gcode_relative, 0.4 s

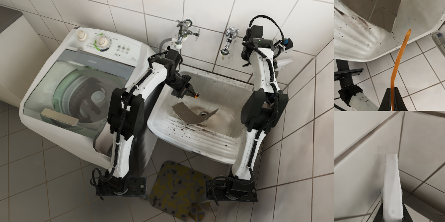R 498 -417 516, 18 -82 -54, -98 -21 0, 18. L 374 -71 447, -16 -76 -63, 77 -49 40, 4. Camera -82 22 1140, 47 3 -88, 4 -100 -1

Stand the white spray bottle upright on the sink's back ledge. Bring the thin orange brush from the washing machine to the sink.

T1 G91 G1 X0.1 Y-0.4 Z0.5 A0.0 B0.0 C0.0 S0.0
T2 G91 G1 X-0.7 Y-1.7 Z-0.3 A-0.4 B0.7 C0.6 S0.0
